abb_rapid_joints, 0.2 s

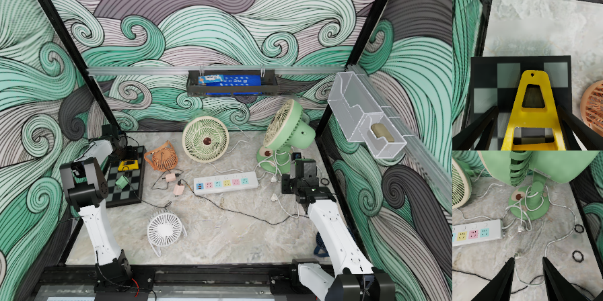R joints 2 63 48 -32 2 2, 317 -299 169, 69 -1 -73, -1 -100 0, 42. L joints 16 129 103 -38 3 5, 522 444 59, 44 8 -89, 17 -99 0, 84. Camera -128 -68 867, 65 2 -76, 1 -100 -2
T_ROB_R: MoveAbsJ [1.7,63.0,47.5,-31.6,1.9,1.8], vmax, fine, tool0;
T_ROB_R: g_MoveTo 41.6;
T_ROB_L: MoveAbsJ [15.9,128.7,103.2,-38.1,2.6,5.2], vmax, fine, tool0;
T_ROB_L: g_MoveTo 84.1;

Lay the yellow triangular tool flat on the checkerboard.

T_ROB_R: g_MoveTo 42.2;
T_ROB_L: MoveAbsJ [15.9,127.0,107.2,-43.8,2.6,5.1], vmax, fine, tool0;
T_ROB_L: g_MoveTo 85.1;
